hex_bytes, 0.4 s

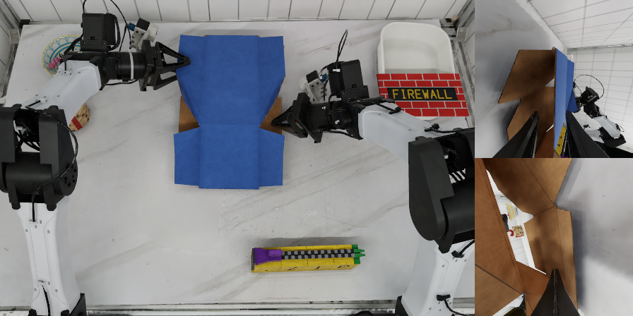R 86 796 436, -77 60 21, 57 80 -16, 0. L -121 745 547, 91 34 23, 35 -94 1, 40. Camera 846, 0 91 40, 100 0 0

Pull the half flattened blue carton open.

801802802800800800FFF7D27FB89080080080091C
